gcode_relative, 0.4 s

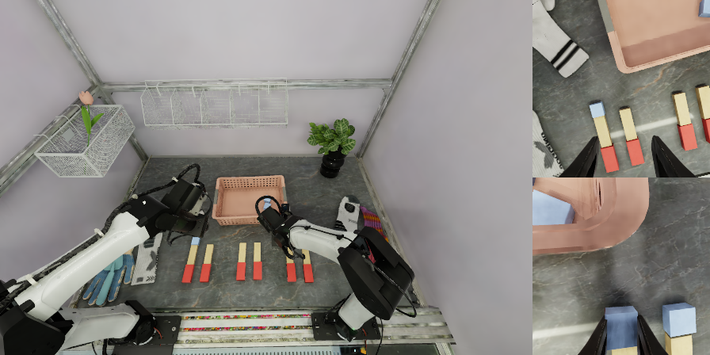R 281 -148 30, 41 -16 -90, -8 -99 14, 27. L 267 154 164, 36 -11 -93, -25 -97 1, 50. Camera -50 -63 790, 64 -1 -77, -2 -100 0

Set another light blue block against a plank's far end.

T1 G91 G1 X-6.3 Y-3.7 Z-14.2 A0.0 B-0.1 C0.3 S0.0
T2 G91 G1 X39.9 Y-41.4 Z8.9 A-0.5 B0.9 C-1.3 S49.8
